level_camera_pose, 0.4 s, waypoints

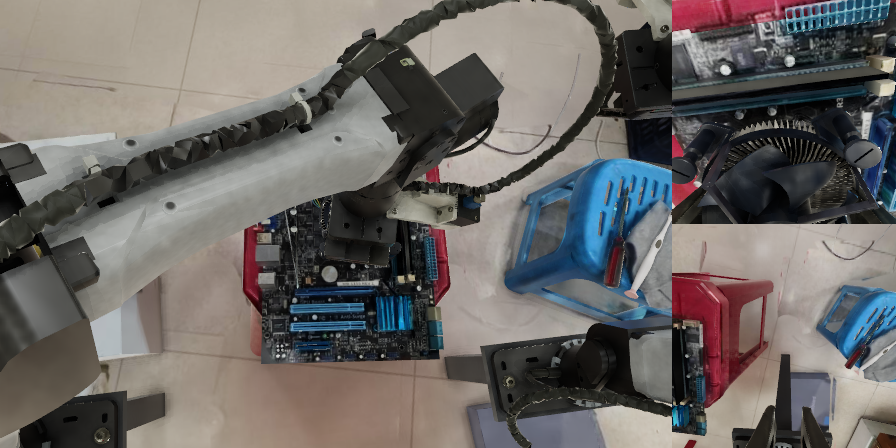R 295 390 237, -2 99 16, 99 0 12, 18. L 57 513 156, 0 100 0, -12 0 -99, 87. Camera 1025, 6 96 28, 100 -6 0
R574598309498599516599500512018 L514628289500600500488500401087

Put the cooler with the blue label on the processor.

R574598309498599516599500512017 L514633289498600499489499401047
